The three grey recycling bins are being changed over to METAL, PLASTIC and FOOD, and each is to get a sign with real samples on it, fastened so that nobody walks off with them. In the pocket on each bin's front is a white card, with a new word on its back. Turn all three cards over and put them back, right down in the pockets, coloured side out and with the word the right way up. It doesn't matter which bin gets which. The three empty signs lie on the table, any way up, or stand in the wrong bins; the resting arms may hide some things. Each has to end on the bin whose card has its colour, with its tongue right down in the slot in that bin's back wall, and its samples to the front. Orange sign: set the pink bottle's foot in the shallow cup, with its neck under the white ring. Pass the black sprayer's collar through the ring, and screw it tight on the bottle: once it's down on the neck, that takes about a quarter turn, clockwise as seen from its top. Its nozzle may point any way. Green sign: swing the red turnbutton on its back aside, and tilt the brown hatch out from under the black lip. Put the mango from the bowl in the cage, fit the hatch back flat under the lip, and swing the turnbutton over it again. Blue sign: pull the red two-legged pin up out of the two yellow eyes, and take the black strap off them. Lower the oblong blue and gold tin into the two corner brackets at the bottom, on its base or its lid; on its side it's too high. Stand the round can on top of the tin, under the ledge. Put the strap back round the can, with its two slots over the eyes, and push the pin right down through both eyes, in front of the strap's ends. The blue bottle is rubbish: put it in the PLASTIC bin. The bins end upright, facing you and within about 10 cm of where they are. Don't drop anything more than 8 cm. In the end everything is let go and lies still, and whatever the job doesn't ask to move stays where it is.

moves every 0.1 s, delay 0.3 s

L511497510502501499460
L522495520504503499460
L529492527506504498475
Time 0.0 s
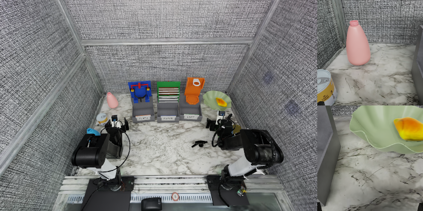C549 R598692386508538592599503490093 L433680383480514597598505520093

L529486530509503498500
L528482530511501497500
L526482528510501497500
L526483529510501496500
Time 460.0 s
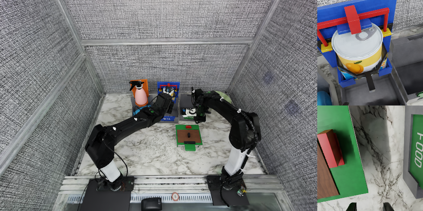C549 R567684377500600510528490595026 L521652392532549581591507460047

R535485525512512504500 L519518478491518510500
R533485524512512504500 L519520479491518510500
R520486518509507504500 L520527477489519512500
R507488512507503503500 L522535474488521515500
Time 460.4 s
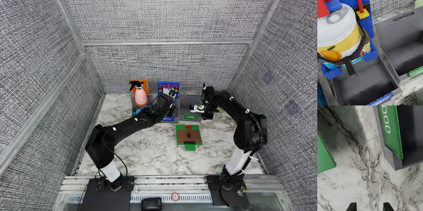C549 R579682383501598517540484590026 L524654387538556574585510449047

R498489508505500503500 L524538471486523516500
R495490506505500503500 L524538469486524517500
R495490506504500503500 L522537469486524517500
R495490505504500503500 L521537468486524517500
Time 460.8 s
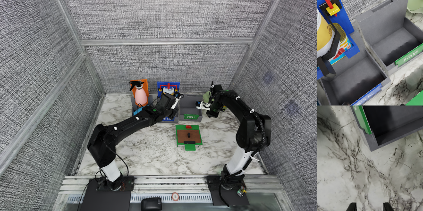C549 R585681386502598522546480586026 L530659382543564564575515435047

R495491504504500503500 L520538467485524517500
R496491504503500502500 L519538466485525517500
R497493504503500502500 L518538466484525517500
R498497503 L516538465484524517500
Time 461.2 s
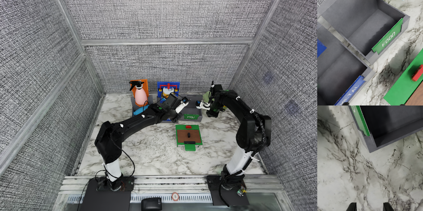C549 R585680386500597524546479586026 L538666375545577546555517418047

R499498502 L515538464484524517500
R500498502 L514538462484524517500
L508531468487518513500
L505530470487517513500
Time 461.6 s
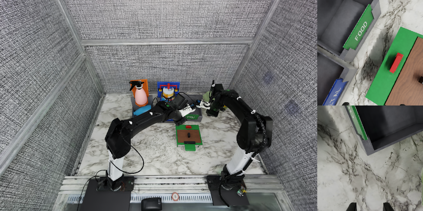C549 R584679387499597525546478586026 L544672369542585531537515408047

L503527472487516512500
L506526474488515512500
L503525475489512510500
L500525475489511510500
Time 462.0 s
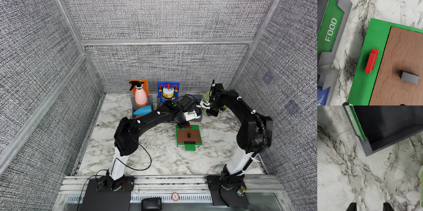C549 R584679387499597526546478586026 L548677363537591518519511403047

L499523477489510509500
L501521479490509508500
L501522479490509508500
L501522478490509509500
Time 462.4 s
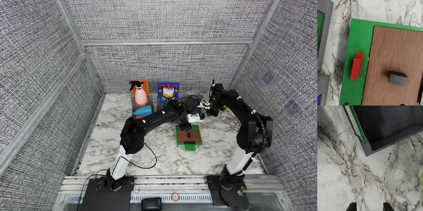C549 R584679387499597526547478586026 L550680359534593512511508401047

L501522478490509509500
L500521479490508508500
L497520480490506507500
L495518483491504506500
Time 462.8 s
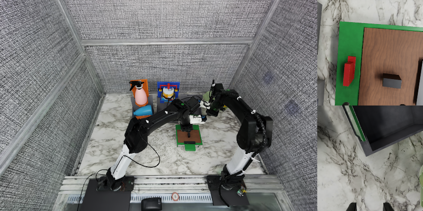C549 R584679387499597526547478586026 L552682357530595507504506400047

L495516485492503505500
L496516486493503505500
L497515486493502504500
L497514488494502504500
